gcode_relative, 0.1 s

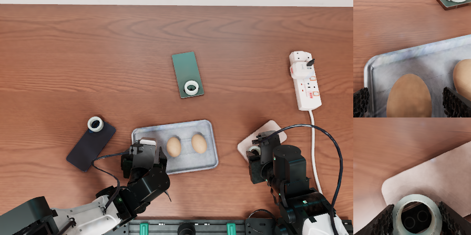R 211 -201 35, 62 16 -77, 24 -97 0, 43. L 222 114 34, 82 -9 -56, -12 -99 -2, 72. Camera 64 35 785, 32 -1 -95, 0 -100 1

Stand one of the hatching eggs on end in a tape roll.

T1 G91 G1 X-0.1 Y-0.3 Z-0.5 A0.0 B0.0 C0.0 S37.5
T2 G91 G1 X-0.1 Y0.5 Z-0.8 A0.2 B0.0 C0.0 S71.8
